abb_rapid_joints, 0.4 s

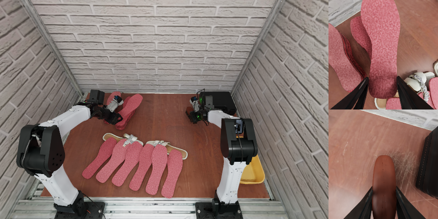R joints 2 118 77 -12 -12 -16, 511 -252 51, 57 23 -79, 37 -93 0, 43. L joints -5 107 79 -32 16 29, 453 216 109, 44 -32 -84, -61 -79 -2, 56. Camera -52 -57 802, 63 -1 -78, 0 -100 1
T_ROB_R: MoveAbsJ [2.1,118.5,77.2,-11.7,-11.8,-15.9], vmax, fine, tool0;
T_ROB_R: g_MoveTo 42.6;
T_ROB_L: MoveAbsJ [-5.1,107.5,78.8,-31.6,16.1,28.6], vmax, fine, tool0;
T_ROB_L: g_MoveTo 56.5;

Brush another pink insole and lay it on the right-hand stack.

T_ROB_R: g_MoveTo 28.3;
T_ROB_L: MoveAbsJ [-12.7,112.1,86.1,-36.0,20.2,35.1], vmax, fine, tool0;
T_ROB_L: g_MoveTo 45.9;
